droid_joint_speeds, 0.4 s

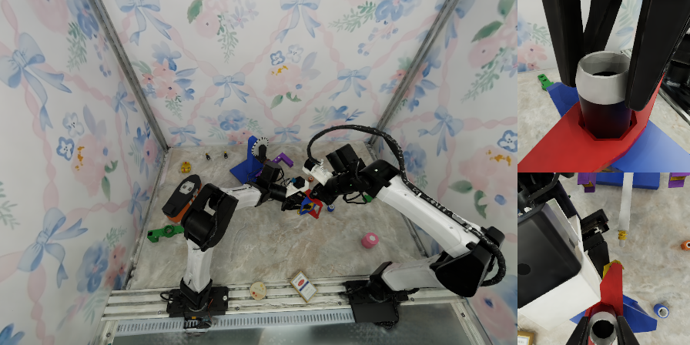R joints 33 79 78 -59 -6 -9, 275 -106 235, 36 36 -86, 69 -72 -2, 21. L joints -37 114 69 10 64 32, 279 -93 159, -26 -94 -24, -96 26 1, 29. Camera -123 113 859, 62 -3 -78, -5 -100 1

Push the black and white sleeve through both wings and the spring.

[0.00, 0.00, 0.00, 0.00, 0.00, 0.00, 1.00, 0.00, 0.00, 0.00, 0.01, 0.00, -0.01, 1.00]
